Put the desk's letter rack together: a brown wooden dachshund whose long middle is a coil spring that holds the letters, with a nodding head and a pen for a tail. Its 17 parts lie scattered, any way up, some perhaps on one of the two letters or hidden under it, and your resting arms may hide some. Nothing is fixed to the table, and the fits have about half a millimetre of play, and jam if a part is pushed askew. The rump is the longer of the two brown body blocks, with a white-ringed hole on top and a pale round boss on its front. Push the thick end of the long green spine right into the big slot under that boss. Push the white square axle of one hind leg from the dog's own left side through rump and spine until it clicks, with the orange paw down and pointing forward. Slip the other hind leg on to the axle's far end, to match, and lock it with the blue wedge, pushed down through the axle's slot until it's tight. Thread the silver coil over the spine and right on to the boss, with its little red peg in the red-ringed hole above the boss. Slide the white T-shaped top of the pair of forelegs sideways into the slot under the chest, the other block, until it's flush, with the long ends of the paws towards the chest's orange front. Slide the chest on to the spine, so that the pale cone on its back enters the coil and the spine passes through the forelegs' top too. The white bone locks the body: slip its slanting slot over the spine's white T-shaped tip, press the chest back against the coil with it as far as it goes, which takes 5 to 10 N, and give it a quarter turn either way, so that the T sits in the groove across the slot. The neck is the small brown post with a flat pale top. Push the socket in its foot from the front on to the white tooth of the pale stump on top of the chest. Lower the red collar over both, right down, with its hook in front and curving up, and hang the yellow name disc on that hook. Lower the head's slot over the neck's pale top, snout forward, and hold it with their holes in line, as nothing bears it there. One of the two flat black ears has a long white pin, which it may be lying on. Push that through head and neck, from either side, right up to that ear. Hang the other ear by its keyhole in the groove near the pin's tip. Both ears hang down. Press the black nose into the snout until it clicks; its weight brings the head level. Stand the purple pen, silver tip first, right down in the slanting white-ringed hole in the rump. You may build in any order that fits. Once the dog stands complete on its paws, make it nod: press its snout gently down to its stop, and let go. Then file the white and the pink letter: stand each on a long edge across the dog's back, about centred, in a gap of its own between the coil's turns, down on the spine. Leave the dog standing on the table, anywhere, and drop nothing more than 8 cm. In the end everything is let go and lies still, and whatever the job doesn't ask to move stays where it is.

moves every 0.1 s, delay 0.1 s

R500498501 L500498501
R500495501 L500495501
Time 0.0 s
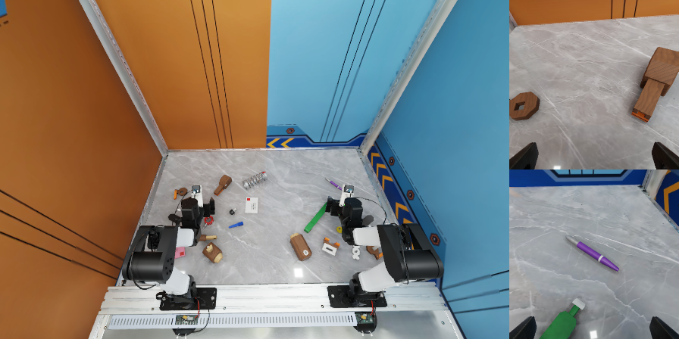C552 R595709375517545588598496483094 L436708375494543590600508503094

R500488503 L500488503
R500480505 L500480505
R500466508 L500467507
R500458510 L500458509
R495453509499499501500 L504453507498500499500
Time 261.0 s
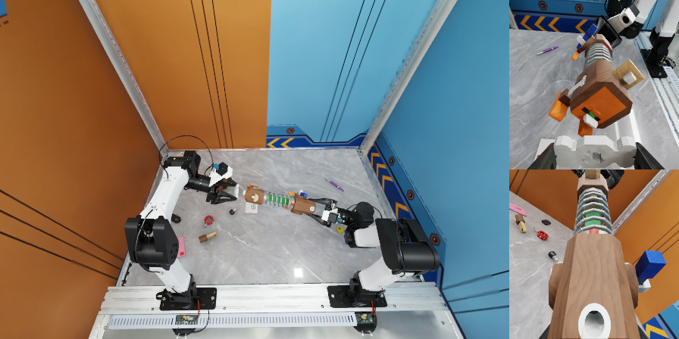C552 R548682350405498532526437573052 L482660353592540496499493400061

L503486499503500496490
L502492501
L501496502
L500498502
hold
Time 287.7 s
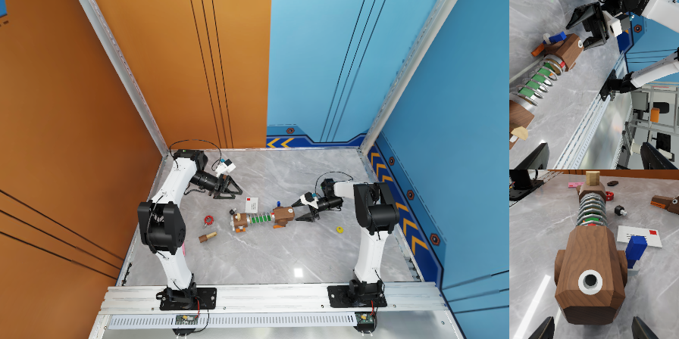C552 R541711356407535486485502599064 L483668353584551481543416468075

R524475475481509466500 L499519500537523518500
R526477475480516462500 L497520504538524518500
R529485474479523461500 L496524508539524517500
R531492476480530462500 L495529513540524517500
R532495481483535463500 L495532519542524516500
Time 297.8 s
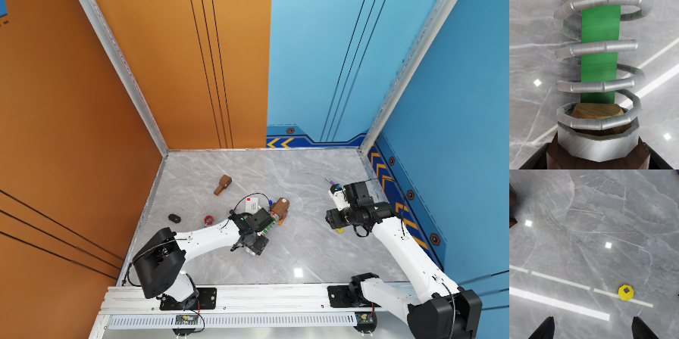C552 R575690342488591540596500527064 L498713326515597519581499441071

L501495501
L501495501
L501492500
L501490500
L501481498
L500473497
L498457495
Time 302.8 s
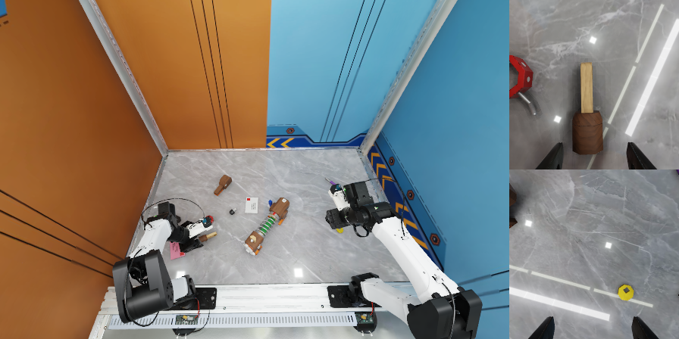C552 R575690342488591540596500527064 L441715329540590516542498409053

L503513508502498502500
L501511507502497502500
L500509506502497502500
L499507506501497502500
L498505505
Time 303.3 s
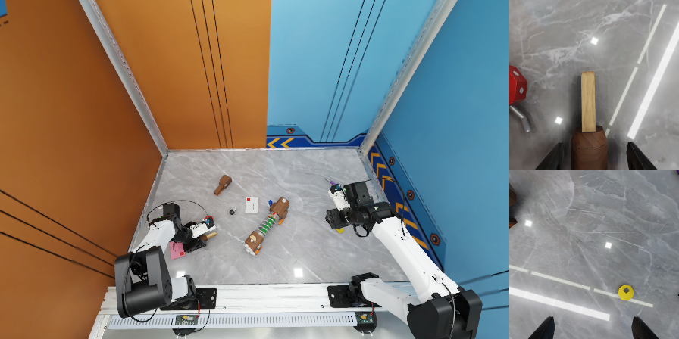C552 R575690342488591540596500527064 L443719331540590517542499409053

L498504504
L498503503
L498503502
L498503502
L497503501501499502460
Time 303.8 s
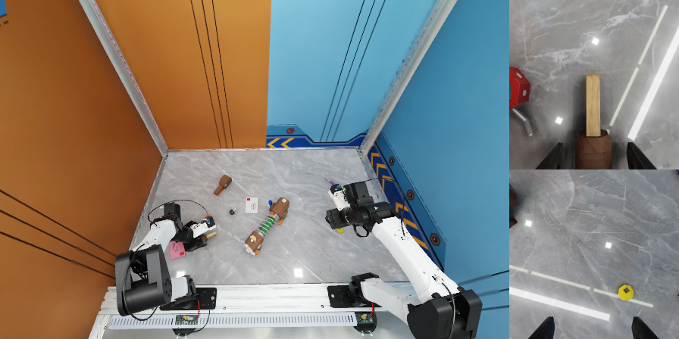C552 R575690342488591540596500527064 L443720331540590518543499410053

L497503500500499501460
L498502500500500501467
L499501500500500501475
L499501500500500501475
L498501500500500501475
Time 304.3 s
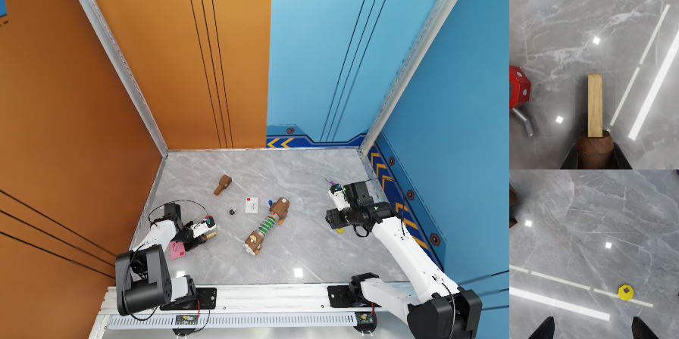C552 R575690342488591540596500527064 L443720332539590518544499410026

L498501499
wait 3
R495499504500499502495 L500497500
R490497509500499504495 L500494501500500500490
R475492522500497510491 L499484504501499500490
R461488533501495515494 L498474507502498500490
R445485542501493521491 L496466524507494498490
R437484546501492524494 L495461541513490495490
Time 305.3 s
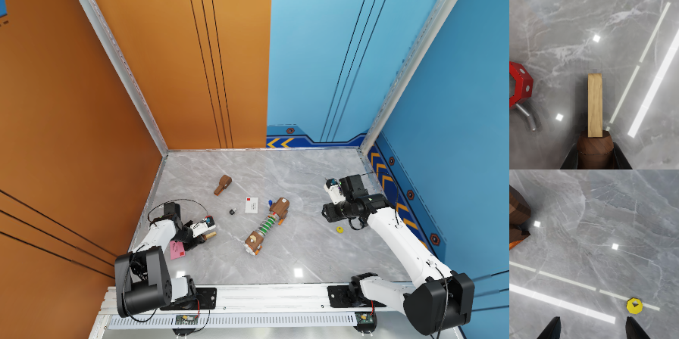C552 R567688350479590538595509531052 L442717333537591520545501411026

R431485546500492526491 L493462555518486491490
R428485544499491527494 L492462564522484489490
R426487540498491527491 L497464572524485486490
R425489538496490528493 L503465577525486485490
R423492534495489528500 L514469577525487483490
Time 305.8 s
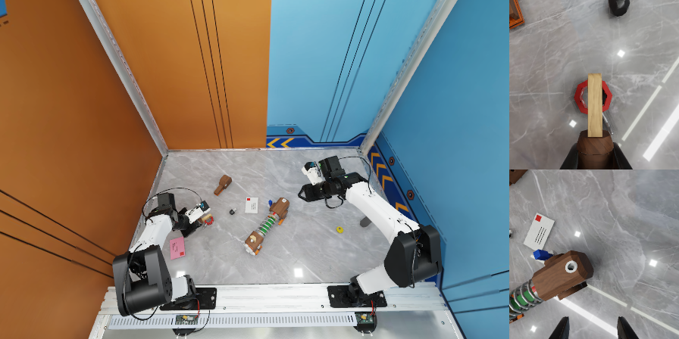C552 R542686368451581532585536539037 L438710351536583542561513422026

R422494531494488528500 L523471574525488482490
R421498525493486527500 L536474567523491480490
R420499521492485527500 L543479558521491478490
R421503515491484526500 L551484545518493476490
R422507510490484526500 L556483537516494475490
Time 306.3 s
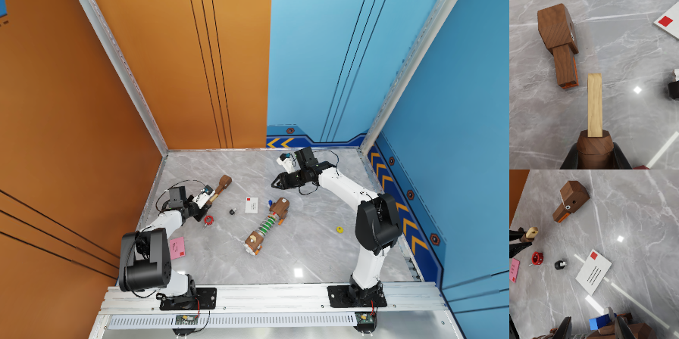C552 R516688379428567517566560545037 L448710369541569560573516433026

R431509503491485522500 L557479530515494474490
R440509499491486519500 L556475525515494474490
R454505496494490514500 L549472519514495475490
R465502497497493511500 L542471515513496477490
R476500496498496507500 L529469514512496481490
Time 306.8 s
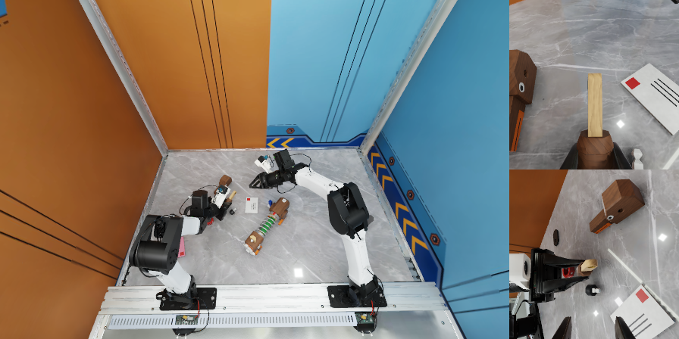C552 R493695381415552500546576546037 L469713373553552567578501437026

R483500498499497506500 L521470512511497485490
R489501498499498504500 L512473512510498489490
R492502498499498503500 L507478510508500492490
R494503498498498502500 L505482509507500495490
R494504497498498502500 L504485507506501496490
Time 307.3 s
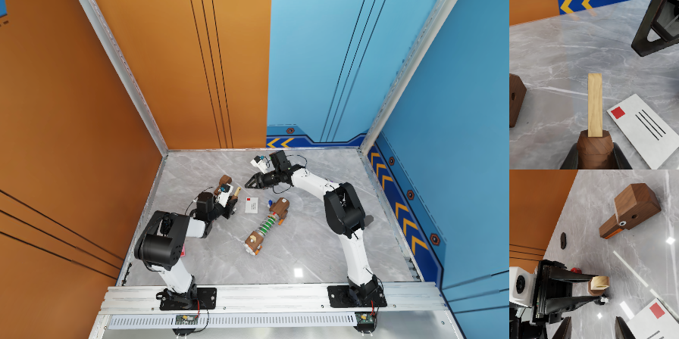C552 R489694381413549499543578547037 L475709375556542572580494441026

R495504497498498502500 L505486506506501497490
R495505496498498502500 L504487505505502497490
R496505496499498502500 L504489504504502498490
R497503497 L504491503503502498490
R499502498 L504493502502502499490
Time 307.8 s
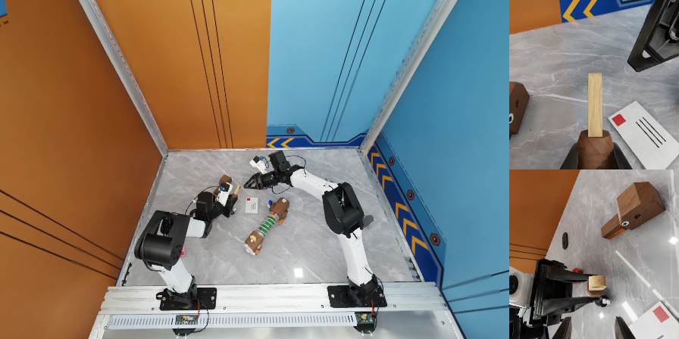C552 R487694381412547498541579546037 L475707376556538573580494441026

R501502498 L503494502
R501503499 L502496502
R502504499 L501496502
R502504499 L501497502
R502504499
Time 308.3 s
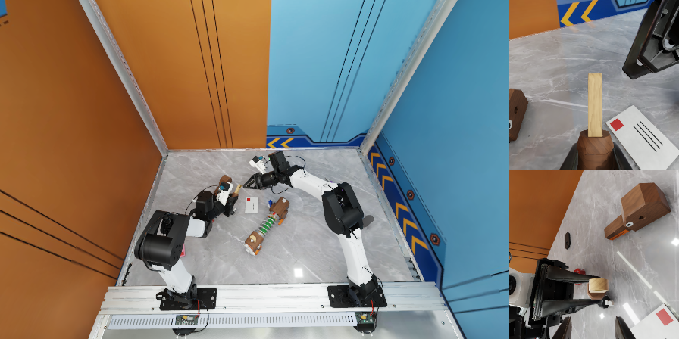C552 R487694381411546497540579547037 L476706377558537573579494440026

R501502500
hold
hold
hold
hold
hold
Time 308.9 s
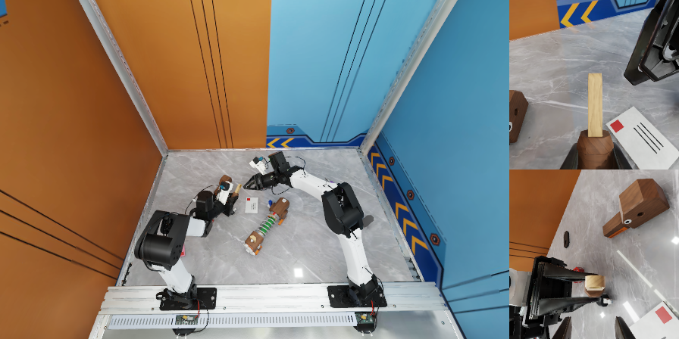C552 R487695381412547497540579546037 L476706377558537573579494440026

hold
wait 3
R496503500
R491506500499500500500
R485509501
R480509501
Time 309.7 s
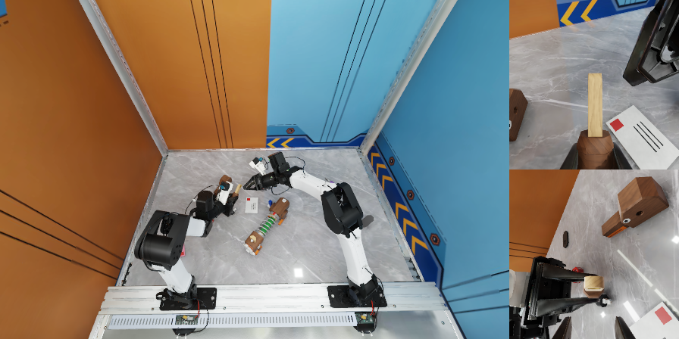C552 R487696380412547496540580545037 L476706377558537573579494440026

R478504502
R480499504
R482496505503501501500
R484496506503502501500
R487497506503502501500
